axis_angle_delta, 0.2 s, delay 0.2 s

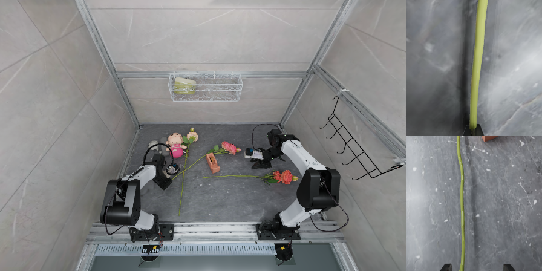R 300 -218 141, 3 50 -87, 100 -7 0, 40. L 238 277 16, 9 -12 -99, -66 -75 3, 2. Camera -126 62 889, 65 0 -76, 0 -100 0

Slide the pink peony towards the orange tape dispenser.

right position: 0.0 0.0 0.0; gripper: 4.0
left position: 4.3 -4.7 0.2; rotation: 0.08 -0.49 0.87 2.6; gripper: 0.0
